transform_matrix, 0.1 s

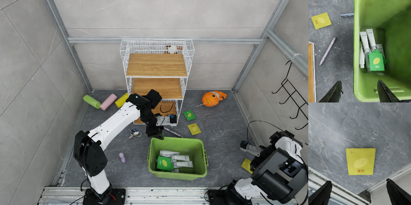R 148 -468 69, 0 1 -100, 72 -69 -1, 86. L 243 27 213, -12 -49 -86, -99 7 9, 55. Camera -129 59 883, 65 1 -76, 1 -100 0
right matrix: 0.694 0.720 -0.002 0.148 0.720 -0.694 0.006 -0.468 0.003 -0.006 -1.000 0.069; gripper: 0.086
left matrix: -0.019 -0.993 -0.117 0.243 -0.869 0.074 -0.489 0.027 0.494 0.093 -0.864 0.213; gripper: 0.055

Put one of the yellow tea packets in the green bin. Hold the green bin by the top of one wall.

right matrix: 0.683 0.730 0.017 0.154 0.731 -0.683 -0.013 -0.470 0.002 0.021 -1.000 0.051; gripper: 0.087
left gripper: 0.054
